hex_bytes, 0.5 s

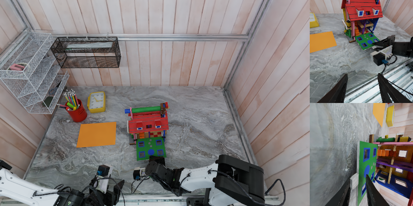R -13 830 317, -36 60 71, -10 -78 61, 30. L -162 732 197, 40 54 74, 91 -14 -39, 66. Camera 877, 0 77 64, 100 0 0

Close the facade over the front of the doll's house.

7D17438798068017E9AEB8008008008008008004B3
